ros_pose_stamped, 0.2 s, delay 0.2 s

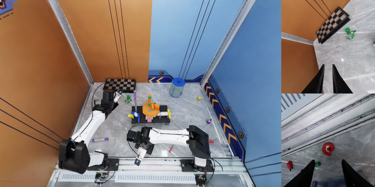R 87 36 63, 0 0 -100, 40 92 0, 65. L 385 280 203, 77 14 -63, -36 -72 -60, 20. Camera -131 52 897, 64 1 -77, 1 -100 -1
right_pose: {position: {x: 0.0871, y: 0.0355, z: 0.0634}, orientation: {x: 0.206, y: 0.979, z: 0.001, w: 0.002}}
right_gripper: {position: 0.0650}
left_pose: {position: {x: 0.3852, y: 0.2804, z: 0.2029}, orientation: {x: -0.848, y: 0.306, z: -0.372, w: 0.219}}
left_gripper: {position: 0.0198}

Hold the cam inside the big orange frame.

right_pose: {position: {x: 0.0880, y: 0.0417, z: 0.0350}, orientation: {x: 0.192, y: 0.981, z: 0.018, w: 0.004}}
right_gripper: {position: 0.0693}
left_pose: {position: {x: 0.3853, y: 0.2803, z: 0.2032}, orientation: {x: -0.848, y: 0.307, z: -0.373, w: 0.220}}
left_gripper: {position: 0.0189}
